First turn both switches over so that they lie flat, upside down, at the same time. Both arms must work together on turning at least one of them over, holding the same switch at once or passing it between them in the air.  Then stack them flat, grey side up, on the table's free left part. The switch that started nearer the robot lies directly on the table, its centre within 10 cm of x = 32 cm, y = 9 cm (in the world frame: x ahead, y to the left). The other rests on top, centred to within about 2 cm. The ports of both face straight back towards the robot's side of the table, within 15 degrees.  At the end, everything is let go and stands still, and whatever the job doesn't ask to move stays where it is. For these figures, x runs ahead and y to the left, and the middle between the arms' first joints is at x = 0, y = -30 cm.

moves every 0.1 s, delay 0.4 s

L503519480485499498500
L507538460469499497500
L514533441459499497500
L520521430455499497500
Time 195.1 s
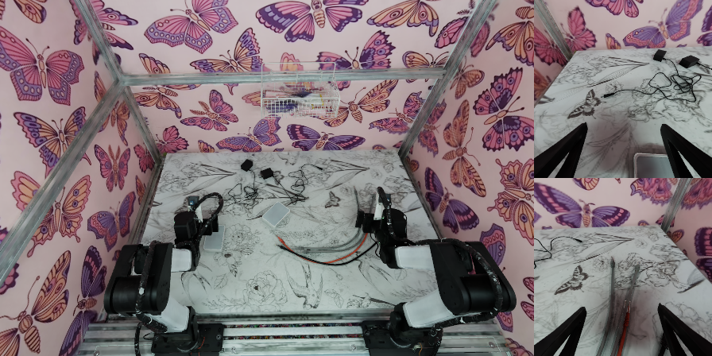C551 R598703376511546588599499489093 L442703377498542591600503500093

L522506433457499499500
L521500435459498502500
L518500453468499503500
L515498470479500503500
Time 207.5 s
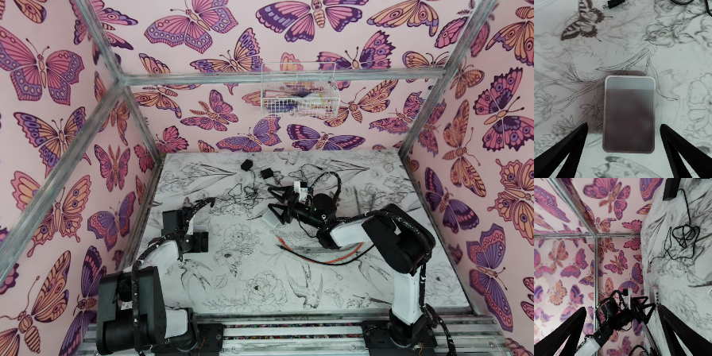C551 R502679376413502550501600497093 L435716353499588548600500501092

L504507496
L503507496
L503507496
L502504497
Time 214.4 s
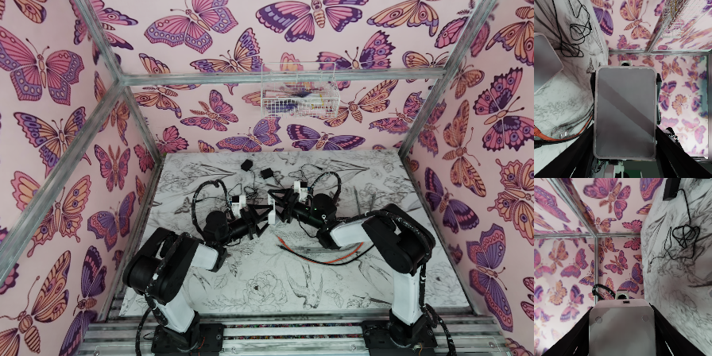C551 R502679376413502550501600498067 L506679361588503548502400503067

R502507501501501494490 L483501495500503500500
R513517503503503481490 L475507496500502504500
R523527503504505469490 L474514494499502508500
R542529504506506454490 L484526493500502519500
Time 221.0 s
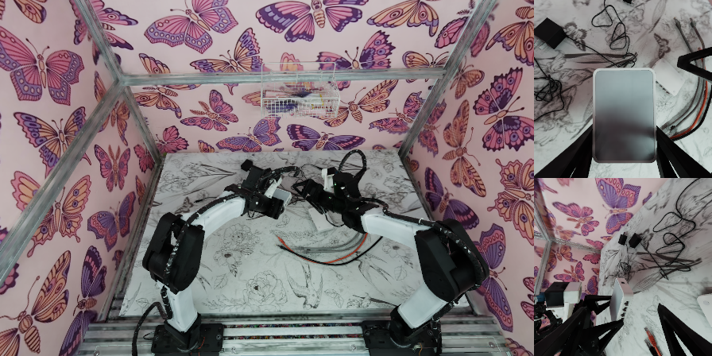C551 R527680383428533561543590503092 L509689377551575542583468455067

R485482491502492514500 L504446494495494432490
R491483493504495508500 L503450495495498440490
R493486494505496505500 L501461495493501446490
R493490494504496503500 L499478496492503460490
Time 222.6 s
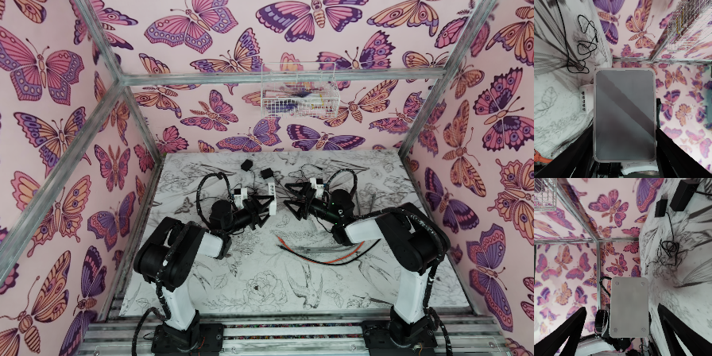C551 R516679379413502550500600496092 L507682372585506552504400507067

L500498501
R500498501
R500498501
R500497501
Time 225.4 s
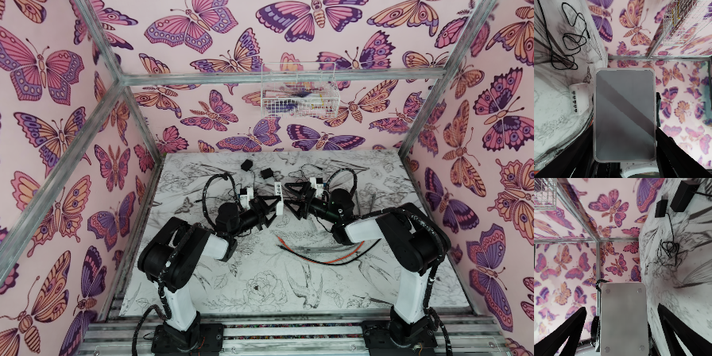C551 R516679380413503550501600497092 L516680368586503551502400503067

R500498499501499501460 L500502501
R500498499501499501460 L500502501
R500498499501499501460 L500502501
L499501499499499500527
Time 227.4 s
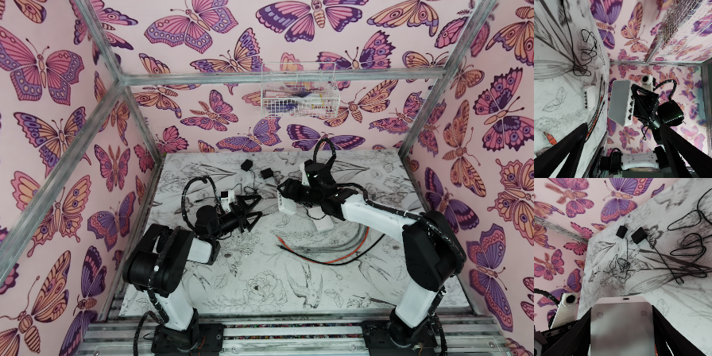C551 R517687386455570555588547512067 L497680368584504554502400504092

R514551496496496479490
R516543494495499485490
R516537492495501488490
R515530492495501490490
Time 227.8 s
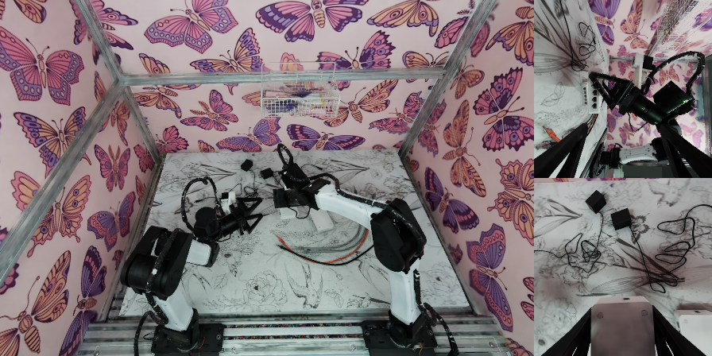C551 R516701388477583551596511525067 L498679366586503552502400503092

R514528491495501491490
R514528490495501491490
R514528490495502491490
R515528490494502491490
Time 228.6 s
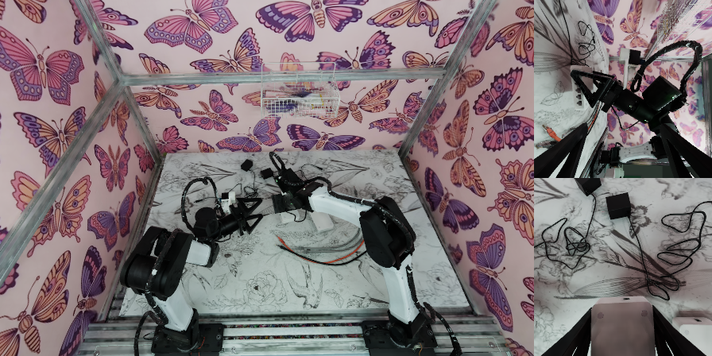C551 R517707388482585550596504527067 L498679366586503551502400503092

R503501497
hold
hold
R499498501
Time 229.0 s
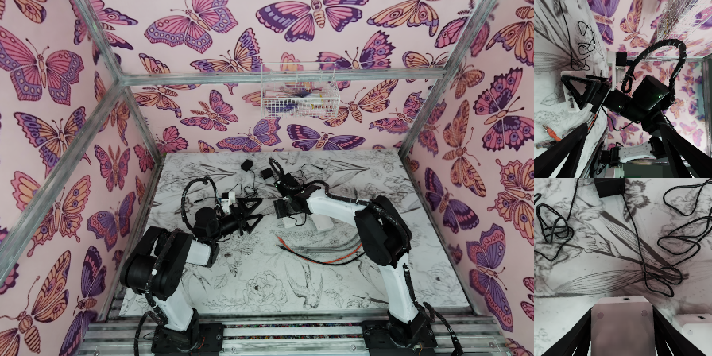C551 R520713386488588546597500526067 L498679366586503552502400503092

R499498501
R499498501
R499497502
R499497502
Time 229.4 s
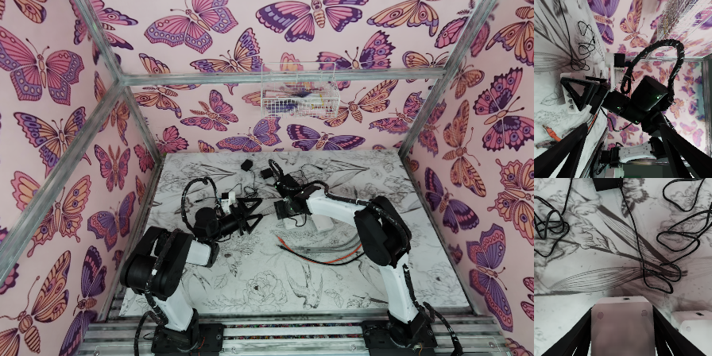C551 R521713385489588546597499526067 L498679366586503552502400503092

R499498502
R499498502
R499498501
R499498502
R499498502
R499498501
R499498501
R499498501
R498500503501500502490
R497502504502500502490
R497507504
R498513503
R500518500
R503522496498499499490
R505520494497499498490
R504516495
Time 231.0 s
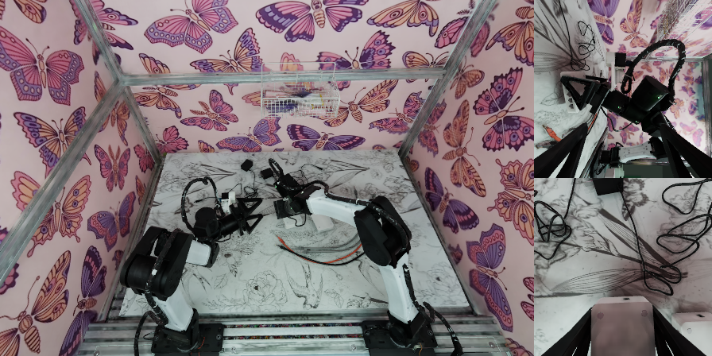C551 R519713387487587548597500525067 L498679366586503552502400503092

R503513496
R503512496
R504512495498500499527
R505511493497500498527
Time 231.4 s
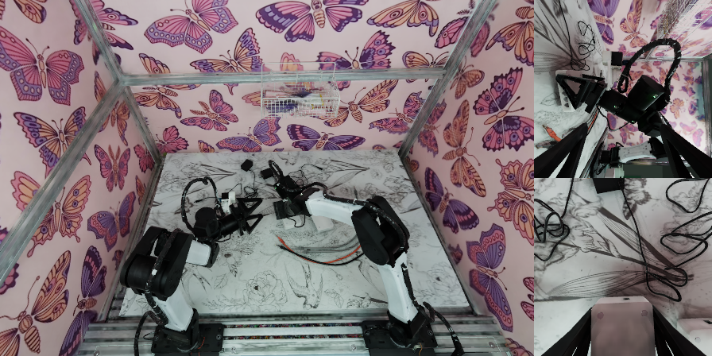C551 R520715387487587548597500525067 L498679366586503552502400503092

R507499491496499497524
R509486489494500496500
R509466491496499497500
R505444496499498500500
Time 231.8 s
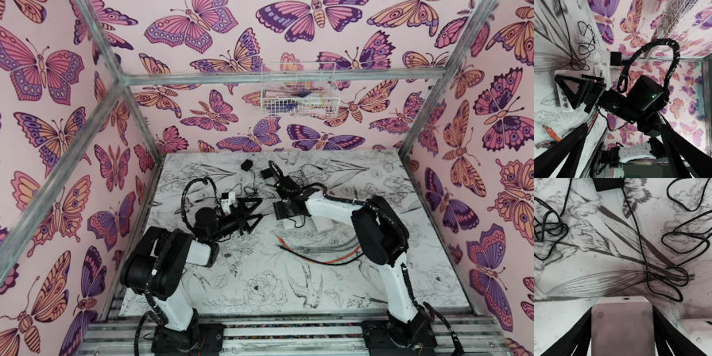C551 R520716386488587547597500525091 L498679366586503552502400503092

R518438495504497504500
R532438491507496506500
R554460482506496505500
R566483478504497503500
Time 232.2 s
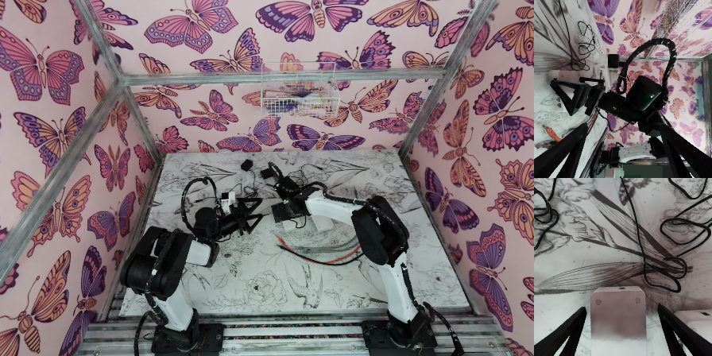C551 R522714384491590543597497526092 L498679366586503552502400503092

R566504475501497501500
R561512475500497501500
R539506483501497502500
R520499490502498502500
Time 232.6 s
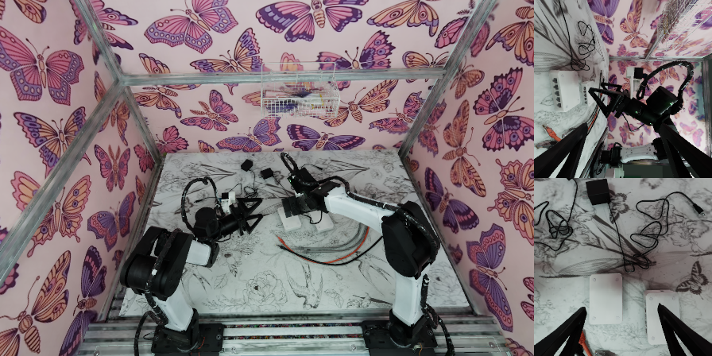C551 R540702378488588547597499525092 L498679366586503552502400503092

R502491498503497503500
R496491499503497503500
R497492498502497503500
R497492497502497502500
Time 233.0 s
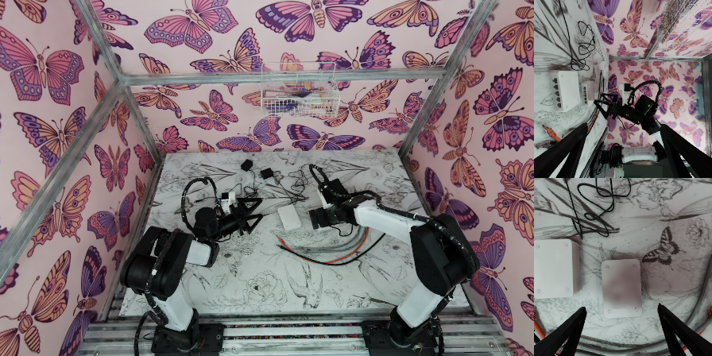C551 R555707372491589544597498523092 L498679366586503552502400503092

R498492497501498502500
R498492497501498502500
R499493497
R499497497
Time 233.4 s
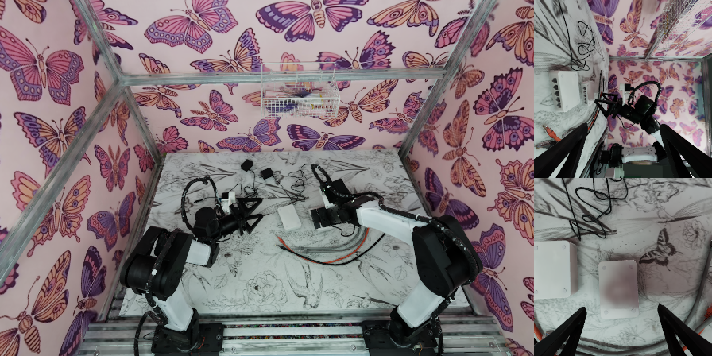C551 R555707373490589545597499524092 L498679366586503552502400503092

R500501497
R500502498
R501502499
hold
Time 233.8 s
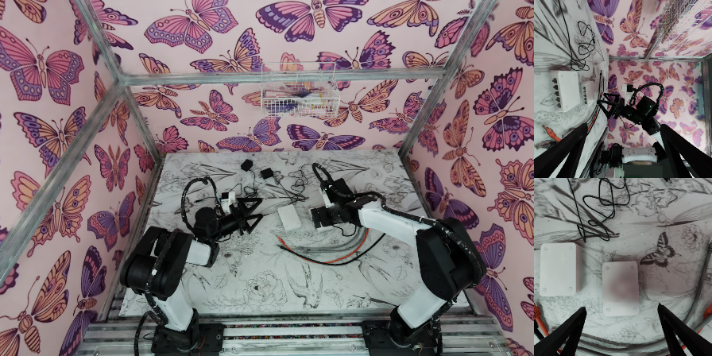C551 R554704372487587547597500525092 L498679366586503552502400503092

hold
R497506503502497501500
R493510507504495502500
R493522507504496502500
R494532508504497502500
R498538503500499500500
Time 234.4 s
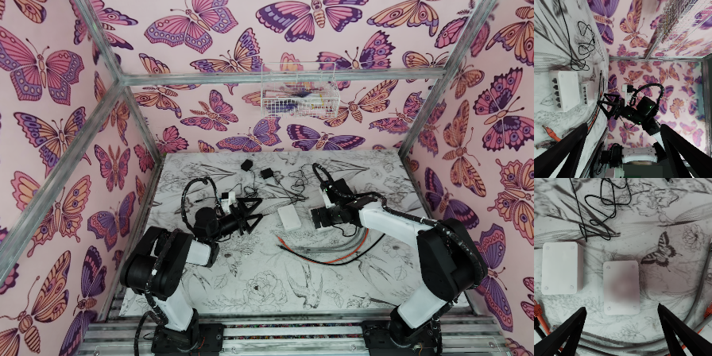C551 R554704372487588546597500526092 L498679366586503552502400503092

R501539498497500498500
R499523500 L500501499
R498511504 L500501499500501500500
R499505505502500501494 L502502501499503500500
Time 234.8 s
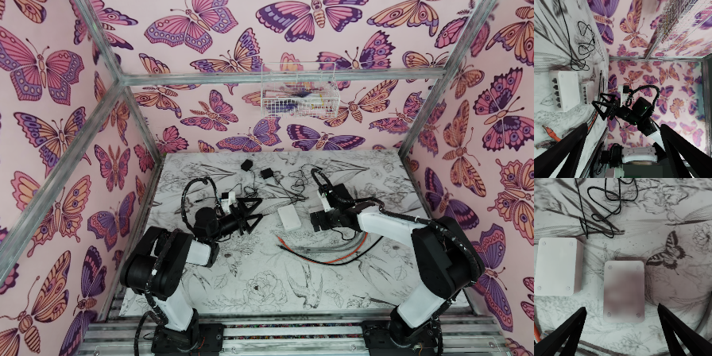C551 R553713371485587547595501530092 L498679366586503552502400503092

R500505504501500500494 L505503502499505500500
R500506503500500500491 L508504506499508500500
R499506502500500500494 L509509510497510500500
R499506502500500500490 L509514512496511501500
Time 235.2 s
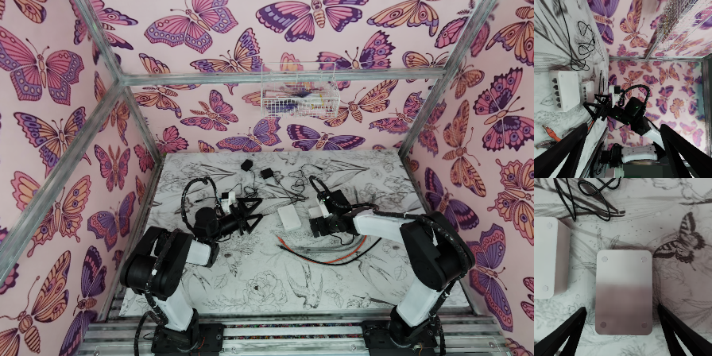C551 R554717371485588545595500530090 L498679366586503551502400503092

R499504501500500500493 L508516512495511501500
R500502501500500500460 L508514511496511501500
R501501500500500500460 L507513511496510501500
R502499496498500499460 L505512508496507501500
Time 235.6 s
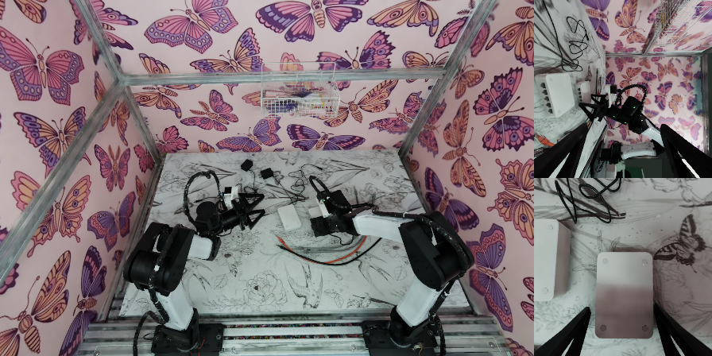C551 R553718371485588546595500530077 L500677370590501544501400500092

R504497492496500498460 L503512505496504501500
R504482490495501498460 L502513501496503501500
R504466487493502499490 L501514500496502501500
R493443492496507510490 L501514499496501501500
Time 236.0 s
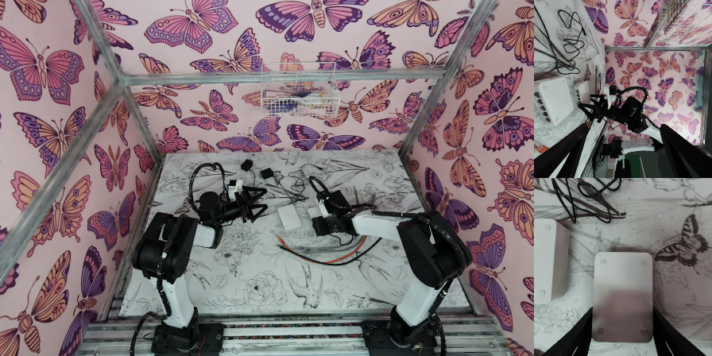C551 R553718372485588546595500530067 L502677375593501538501400500092

R480422503501513522490 L500514499497501501500
R461404513507518541490 L500514499497501501500
R448397517509521555490 L500514499497501501500
R442403513510518565490 L500511499
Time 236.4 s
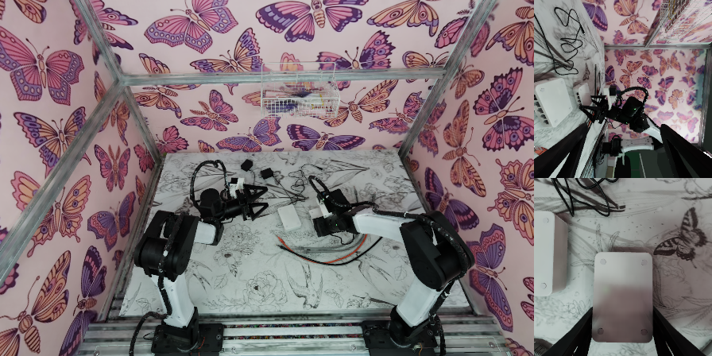C551 R554714368487590540596501529067 L502677375593501537501400500092

R437407513512514571490 L500506499
R437425506509507572490 L500503499
R439436500507501573490
R443446498503496571490
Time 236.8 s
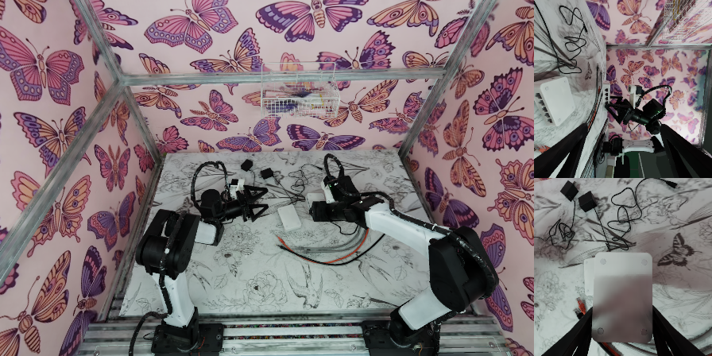C551 R543690373461576553591539512067 L503680375593502536502400503092

R445452496500492568490
R451463497496490558490
R458470496495490549490
R470472497498492535490
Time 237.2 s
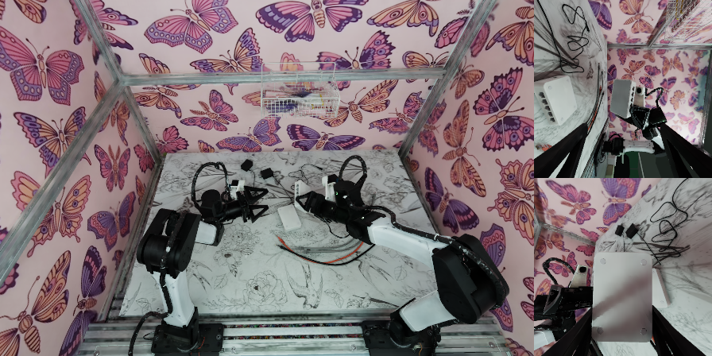C551 R527683373430541559553585505067 L503680375593503536502400503092

R481472498502495523490
R489466500506497515490
R493467501508498511490
R495471501507499508490
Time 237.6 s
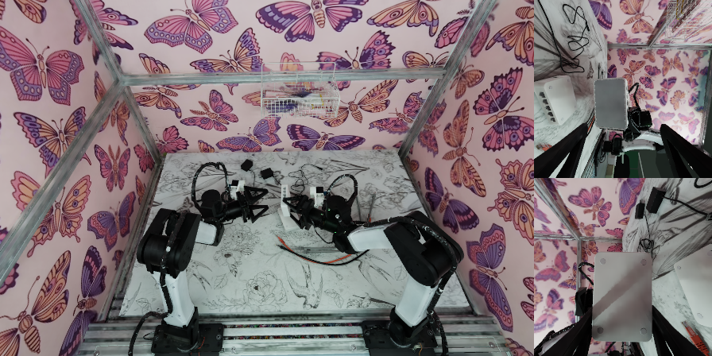C551 R514688372416516551514599492067 L503680375593503536502400503092

R495475502507499507490
R495477502507499506490
R495477502507499505490
R496480502506499504490
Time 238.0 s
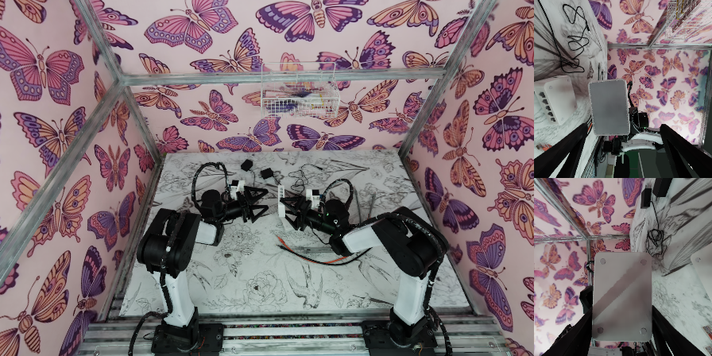C551 R513686372414509550506599491067 L503681375593503536502400503092

R497484502505500503490
R498488501503500502490
R499493501
R500496501
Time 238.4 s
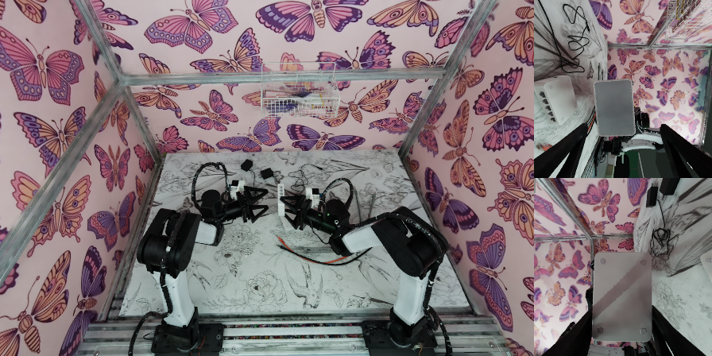C551 R512682372413505550503600495067 L503681375593503536502400503092

R501497501
R501498500
R501498500
R501498500
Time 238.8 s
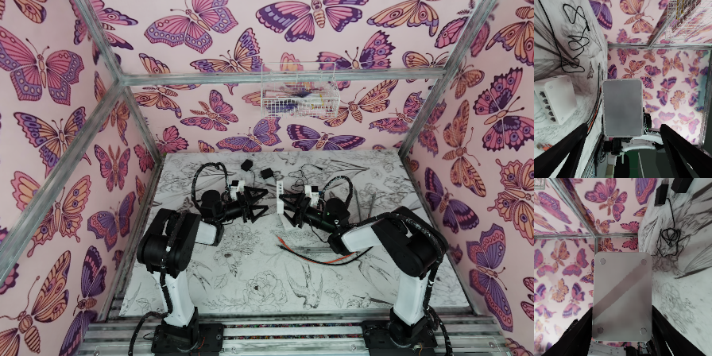C551 R511680372413503549501600497067 L503681375593503536502400503092

hold
hold
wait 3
R500503500
R500503500
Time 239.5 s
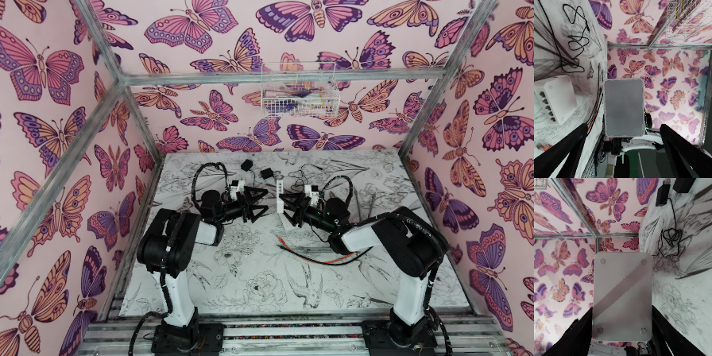C551 R511680372413502549501600498067 L503681375593503536502400503092

hold
hold
hold
R496501498500502500490
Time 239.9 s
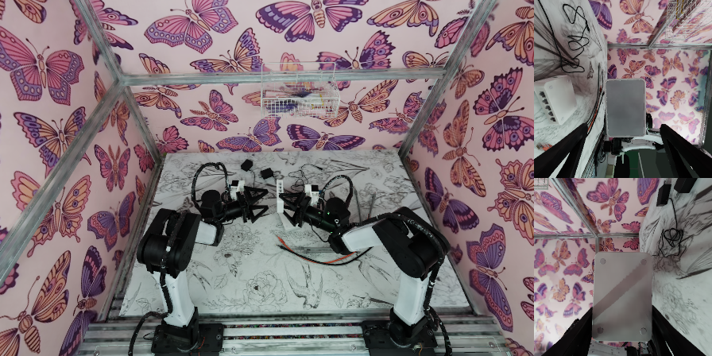C551 R511680372413502549501600497067 L503681375593503536502400503092

R492501496500504500490
R482501489500504500490
R476501483500503500490
R476501482500502500490
R480501483500501500490
R491502493 L500500500499500500460
R498502500 L500500500499500500460
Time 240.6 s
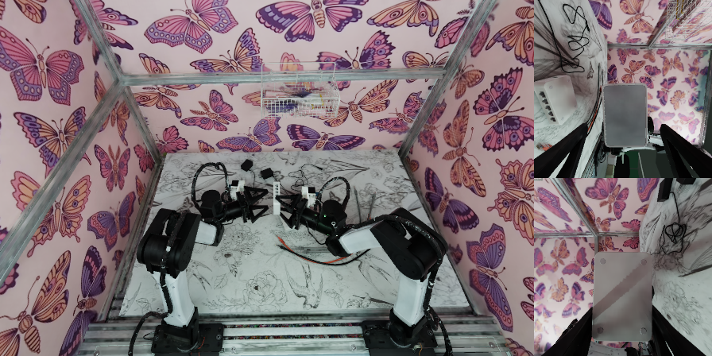C551 R504680367413502548501600497067 L503681375593503536502400503092

R502502504500503500490 L500500500500500500460
R503502505500503500490 L500500500499500500460
R503502504500503500490 L500500500499500500460
R503502504500503500490 L500500500499500500460
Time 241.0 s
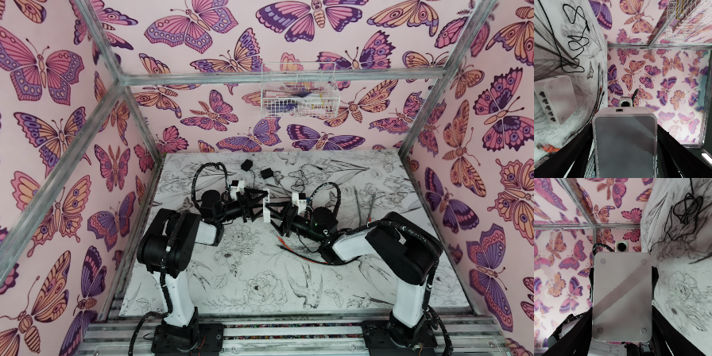C551 R500680363412502547501600497067 L503681375593503536502400503067

R503501503500503500527
R503501503500502500527
R512500502500501501524 L499502500501500501490
R518500498 L498504500503500503490
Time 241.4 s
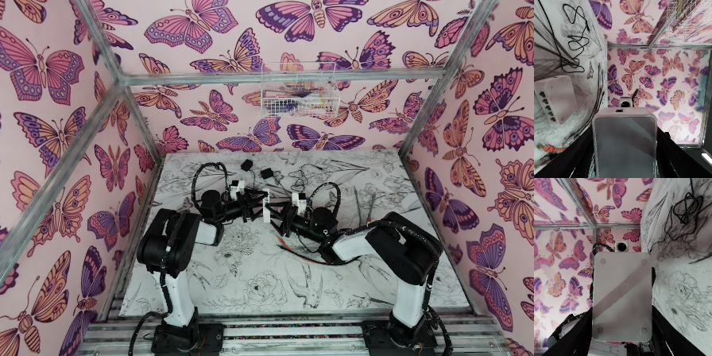C551 R500680363412502547501600497067 L503681375593503536502400503067

R526510497499499494500 L491509497510498511490
R532519497498500488500 L484514495516498519490
R529530496498501474500 L471517487523498530490
R526543495497501461500 L462513483529500539490
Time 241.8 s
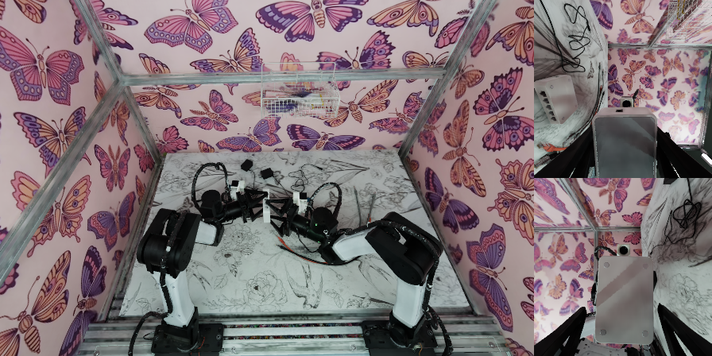C551 R502679364413501550501600498092 L502681375593503536502400503067

R525544492497499448500 L450510475532505548490
R529543493497499439500 L443513469531510555490
R530536497498496435500 L438512466526517558490
R531536497498493432500 L434506465523523560490
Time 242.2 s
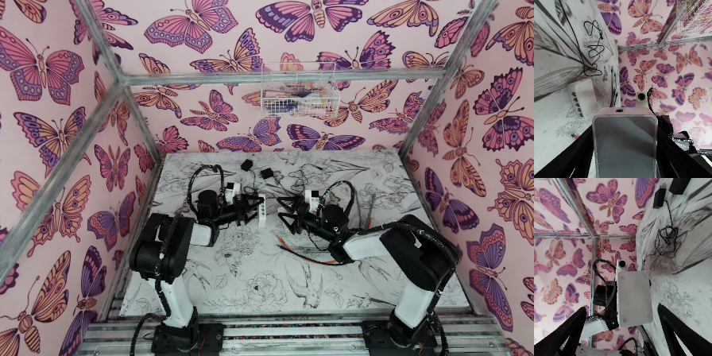C551 R512681366418517555520598499092 L492686372588521542530406484067

R532550494495488429500 L429502466521531561490
R534561490493484426500 L426501465518539561490
R530570493492482430500 L424512465514549559490
R527571495492481434500 L423523465510557557490
